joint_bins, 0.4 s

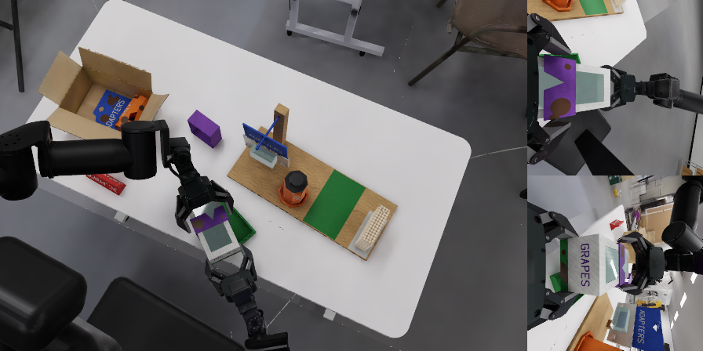R joints 9 -46 41 -88 -26 -27 16, 320 -126 63, 57 78 -26, 81 -59 0, 81. L joints -52 21 -77 -75 11 4 -69, 358 -71 113, -41 -57 -71, -81 58 0, 102. Camera 188 -314 1340, 27 15 -95, 49 -87 0

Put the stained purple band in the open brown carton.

128 128 128 128 128 128 128 97 129 127 128 130 127 127 129 245
